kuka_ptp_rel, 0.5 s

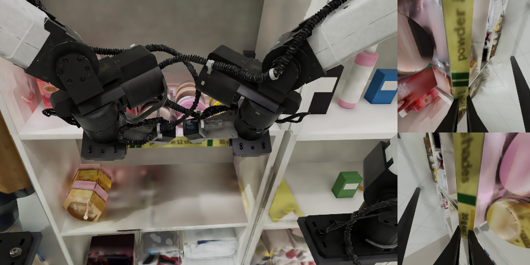R joints 60 79 37 -32 28 -33, 195 -132 422, 53 -3 -84, 84 -1 54, 12. L joints -63 82 40 -33 -30 31, 196 114 425, 55 3 -83, -83 1 -55, 13. Camera -230 13 769, 79 -11 -60, -10 -99 5

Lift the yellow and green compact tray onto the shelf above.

R: PTP_REL {A1 -11.91, A2 8.51, A3 6.22, A4 6.86, A5 -4.44, A6 -11.79}
R: GRIP(0.0)
L: PTP_REL {A1 11.68, A2 7.55, A3 5.73, A4 6.90, A5 4.28, A6 12.07}
L: GRIP(0.0)
